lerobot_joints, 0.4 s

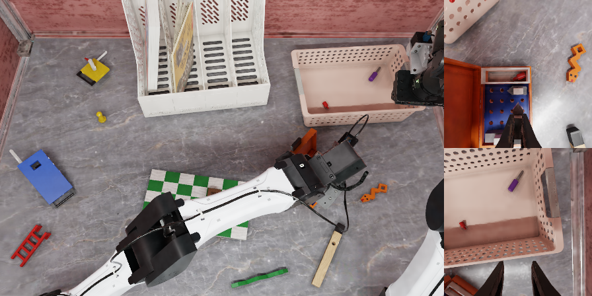R joints -13 119 107 -56 -4 -8, 477 -402 131, 36 -2 -93, -6 -100 0, 32. L joints -61 143 127 -44 -9 -18, 299 -219 60, 36 -36 -86, -67 -74 3, 8. Camera 12 -6 847, 42 1 -91, 2 -100 -1
{"right_j1.pos": -13.2, "right_j2.pos": 119.1, "right_j3.pos": 106.5, "right_j4.pos": -56.1, "right_j5.pos": -4.2, "right_j6.pos": -8.2, "right_grip.pos": 34, "left_j1.pos": -61.4, "left_j2.pos": 143.3, "left_j3.pos": 127.4, "left_j4.pos": -44.0, "left_j5.pos": -8.8, "left_j6.pos": -18.2, "left_grip.pos": 8}

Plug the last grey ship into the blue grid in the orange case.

{"right_j1.pos": -13.3, "right_j2.pos": 119.7, "right_j3.pos": 106.7, "right_j4.pos": -56.2, "right_j5.pos": -4.5, "right_j6.pos": -8.7, "right_grip.pos": 32, "left_j1.pos": -61.2, "left_j2.pos": 144.0, "left_j3.pos": 127.2, "left_j4.pos": -43.4, "left_j5.pos": -10.2, "left_j6.pos": -17.8, "left_grip.pos": 0}
